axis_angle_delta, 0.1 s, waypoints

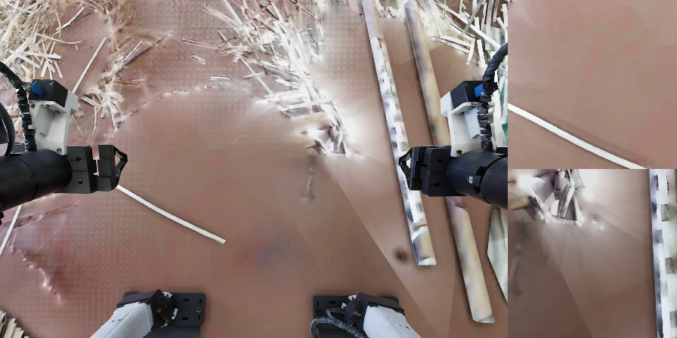R 276 -274 301, 46 0 -89, 2 -100 1, 70. L 278 269 312, 49 -1 -87, -3 -100 0, 93. Camera 137 -8 713, 29 3 -96, 1 -100 -3

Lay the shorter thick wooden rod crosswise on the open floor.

right position: 3.0 -1.5 -2.8; rotation: -0.17 -0.86 0.48 0.6; gripper: 7.0
